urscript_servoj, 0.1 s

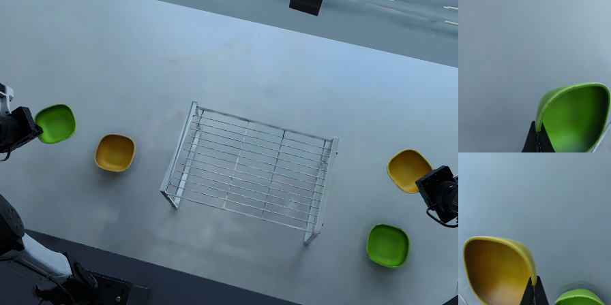R joints -15 100 76 -47 -14 31, 391 -370 112, 37 16 -91, -62 -69 -38, 2. L joints 43 104 75 -52 23 2, 313 512 89, 38 -18 -91, 55 -74 38, 2. Camera 59 -15 1057, 31 8 -95, 25 -97 0
servoj([-0.2549, 1.7443, 1.3272, -0.8157, -0.2528, 0.5485]) # right
rq_move(249) # right
servoj([0.7535, 1.8169, 1.3174, -0.9061, 0.4038, 0.0355]) # left
rq_move(249) # left

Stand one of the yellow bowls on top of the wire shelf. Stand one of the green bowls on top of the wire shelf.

servoj([-0.1831, 1.6892, 1.4206, -0.9391, -0.2699, 0.5207]) # right
rq_move(255) # right
servoj([0.7621, 1.8051, 1.3335, -0.9248, 0.4129, 0.0252]) # left
rq_move(255) # left
